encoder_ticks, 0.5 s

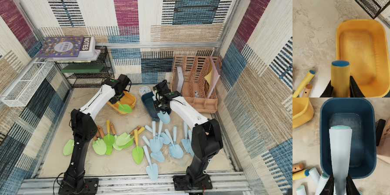R joints 22 99 84 -45 1 1, 405 -147 154, 45 17 -88, 35 -94 0, 19. L joints -28 132 132 -76 -29 -69, 477 149 152, 40 34 -85, 71 -71 5, 23. Camera -120 -60 882, 64 -1 -77, -3 -100 -1
2295,3175,3005,1531,2057,2057,19,1734,3554,3555,1179,1714,1257,23

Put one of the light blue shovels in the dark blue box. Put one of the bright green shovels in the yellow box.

2302,3587,3447,1428,2064,2074,0,1840,3736,3666,1359,1699,1392,0
